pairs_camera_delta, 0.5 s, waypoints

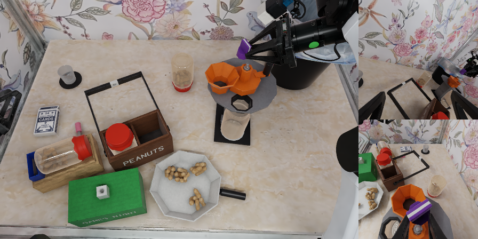R 167 -160 584, -86 13 50, 13 -88 46, 27. L -374 -52 562, 53 -77 36, 68 12 -73, 92. Camera 710, -2 -51 -86

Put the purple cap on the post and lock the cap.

R: position x=+3 y=+8 z=+14 rotation rx=-2.5 ry=+2.1 rz=-0.5 grip=-5 | L: position x=+0 y=+0 z=+0 grip=-1
